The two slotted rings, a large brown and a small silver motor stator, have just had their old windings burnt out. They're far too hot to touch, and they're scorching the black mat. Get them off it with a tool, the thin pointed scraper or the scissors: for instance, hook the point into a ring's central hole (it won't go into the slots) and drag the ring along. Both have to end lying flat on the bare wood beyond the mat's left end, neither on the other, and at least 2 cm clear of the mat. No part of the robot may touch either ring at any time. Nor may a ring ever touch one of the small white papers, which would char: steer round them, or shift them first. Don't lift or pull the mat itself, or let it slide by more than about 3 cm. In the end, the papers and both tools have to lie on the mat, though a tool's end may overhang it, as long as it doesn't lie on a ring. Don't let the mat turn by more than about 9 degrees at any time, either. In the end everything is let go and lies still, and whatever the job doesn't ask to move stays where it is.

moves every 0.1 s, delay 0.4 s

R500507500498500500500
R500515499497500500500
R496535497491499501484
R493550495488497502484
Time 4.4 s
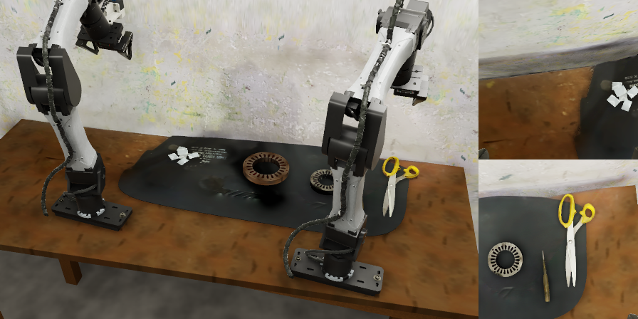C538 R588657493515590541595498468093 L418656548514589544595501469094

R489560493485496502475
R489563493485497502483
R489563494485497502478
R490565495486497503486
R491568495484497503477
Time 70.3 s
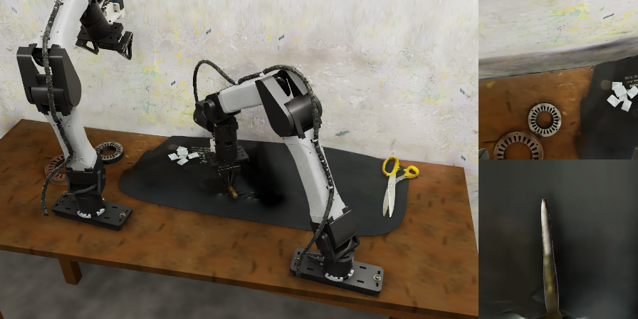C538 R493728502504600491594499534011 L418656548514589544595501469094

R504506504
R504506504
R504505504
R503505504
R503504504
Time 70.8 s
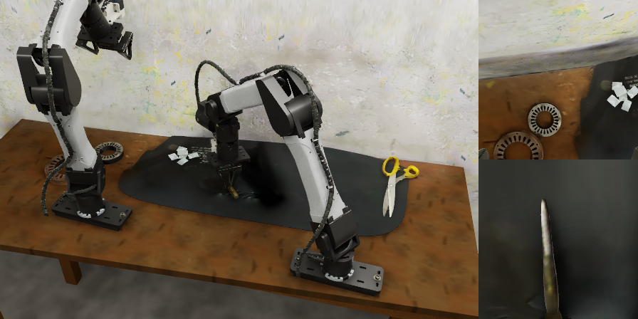C538 R494729503503599490594501534011 L418656548514589544595501469094

R503503504
R503502504
R503502504
R503501504
R503501504
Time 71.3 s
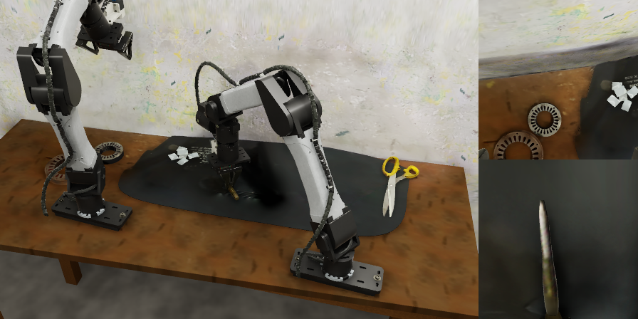C538 R494730502503599490594500535011 L418656548514589544595501469094

R502501504
R502501504
R502500504
R502501504
R502500504
R502500504
R502500504501501499521
R502500504501501499521
R502500503501500499517
R507500504502500496500
R508500504503500496500
R508500504503500496500
R509493503503500495500
R511486502503500495500
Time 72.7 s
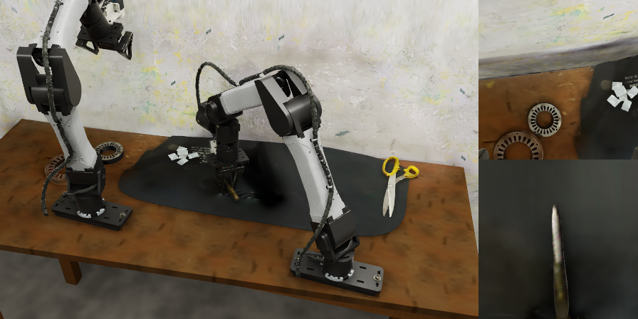C538 R493730502500599488594504534030 L418656548514589544595501469094

R511468501507500496500
R511449502512500498500
R511433495517501502500
R503421483520499508500
R500424474519498509500
R496434472517497509500
R494452473511496508500
R494464477507496507500
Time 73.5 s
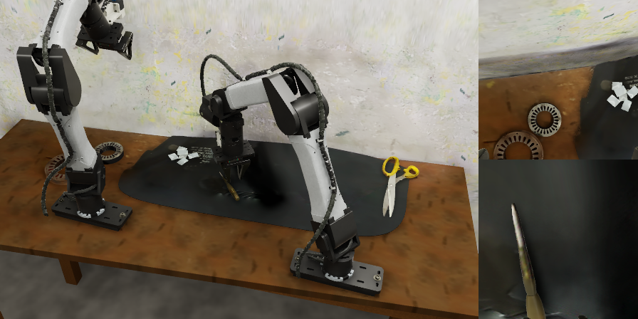C538 R499719504503600502595496530031 L418656548514589544595501469094

R493474483504496506500
R492479486503496505500
R491481487502496505500
R490481487502496505500
R490480487502496505500
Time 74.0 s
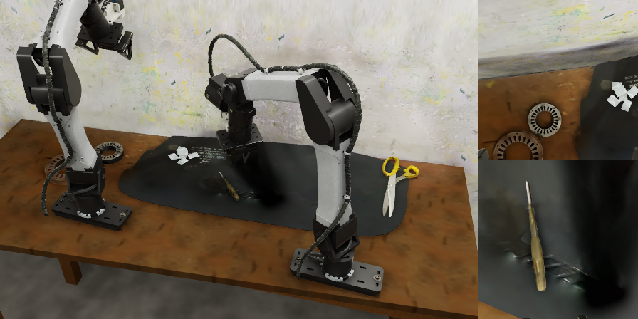C538 R501705498499599517595496530031 L418656548514589544595501469094

R490480487502496505500
R492482489501496505500
R496488492500498503500
R498495495
R498499497
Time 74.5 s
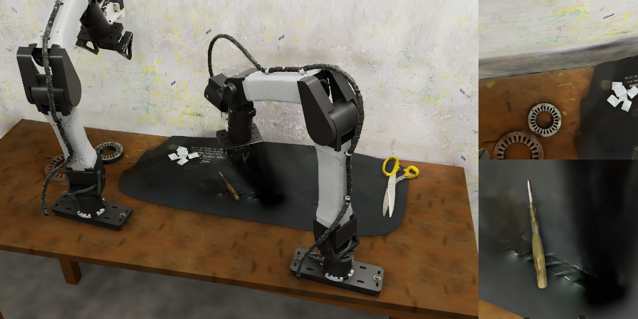C538 R499703497497598519595497531031 L418656548514589544595501469094

R497499499
R497499501
R498499502
R498499502
R498499502
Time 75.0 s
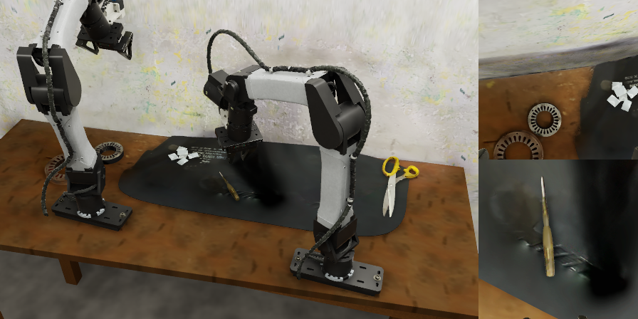C538 R499701495495598519594499533031 L418656548514589544595501469094

R499499502
R499500502
hold
hold
hold
hold
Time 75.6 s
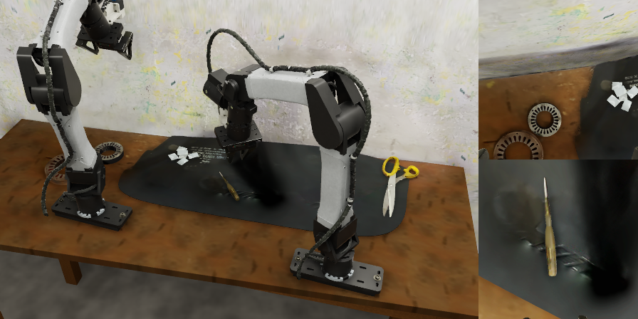C538 R498700495494598519594499533031 L418656548514589544595501469094

hold
hold
hold
hold
hold
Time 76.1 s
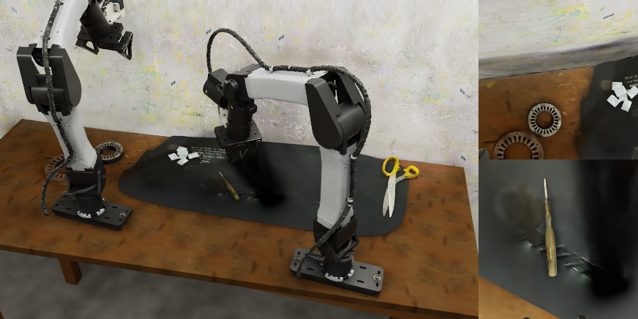C538 R498700495494598519594499533031 L418656548514589544595501469094

hold
hold
hold
hold
hold
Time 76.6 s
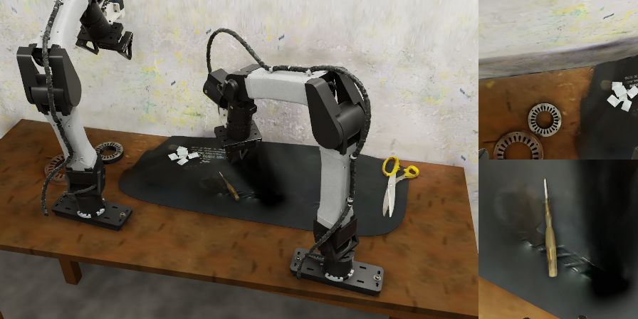C538 R498700495494598519594499533031 L418656548514589544595501469094

hold
hold
hold
hold
hold
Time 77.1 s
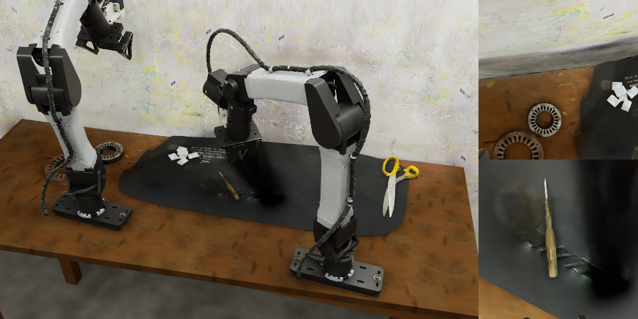C538 R498700495494598519594499533031 L418656548514589544595501469094

done
